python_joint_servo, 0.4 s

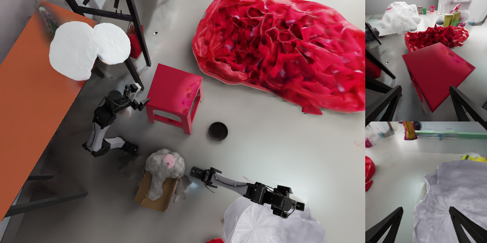R joints -90 87 123 -67 -4 -3, 13 -694 451, 8 -85 -52, -100 -9 0, 92. L joints -17 74 116 -65 12 4, 285 185 493, 80 -46 -39, -50 -87 0, 91. Camera -24 -149 1514, 22 8 -97, 34 -94 0
right.servo_j([-1.566, 1.525, 2.151, -1.166, -0.067, -0.061])
right.gripper.move(0.092)
left.servo_j([-0.302, 1.285, 2.030, -1.137, 0.215, 0.076])
left.gripper.move(0.091)

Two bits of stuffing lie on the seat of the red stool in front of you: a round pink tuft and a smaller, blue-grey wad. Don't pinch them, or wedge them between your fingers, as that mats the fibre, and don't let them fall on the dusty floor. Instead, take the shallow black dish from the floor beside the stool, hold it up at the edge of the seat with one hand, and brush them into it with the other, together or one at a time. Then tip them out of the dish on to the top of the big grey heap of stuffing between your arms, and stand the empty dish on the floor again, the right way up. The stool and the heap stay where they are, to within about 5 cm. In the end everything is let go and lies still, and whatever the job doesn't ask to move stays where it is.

right.servo_j([-1.566, 1.522, 2.170, -1.147, -0.109, -0.070])
left.gripper.move(0.092)
